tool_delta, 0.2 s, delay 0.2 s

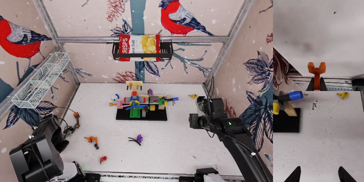R 293 589 359, 2 80 60, 100 1 -3, 57. L -453 751 262, -24 95 -19, 92 17 -35, 7. Camera 802, -1 72 70, 100 2 0

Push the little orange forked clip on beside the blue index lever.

R500500500500500500501 L507495492506501496493
